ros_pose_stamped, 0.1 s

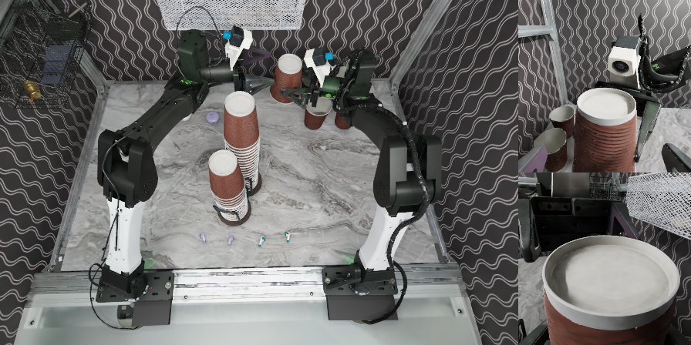R 495 -120 267, 30 95 -7, 95 -30 5, 76. L 494 -61 313, 7 -100 -2, -100 -7 1, 89. Camera -46 -25 830, 43 -1 -90, -2 -100 0
right_pose: {position: {x: 0.4954, y: -0.1202, z: 0.2670}, orientation: {x: -0.580, y: -0.447, z: -0.558, w: 0.391}}
right_gripper: {position: 0.0762}
left_pose: {position: {x: 0.4938, y: -0.0612, z: 0.3135}, orientation: {x: 0.524, y: -0.484, z: 0.511, w: 0.480}}
left_gripper: {position: 0.0894}

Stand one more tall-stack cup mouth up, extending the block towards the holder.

right_pose: {position: {x: 0.4937, y: -0.1212, z: 0.2504}, orientation: {x: -0.598, y: -0.436, z: -0.539, w: 0.402}}
right_gripper: {position: 0.0737}
left_pose: {position: {x: 0.4995, y: -0.1051, z: 0.2953}, orientation: {x: 0.537, y: -0.483, z: 0.496, w: 0.481}}
left_gripper: {position: 0.0902}
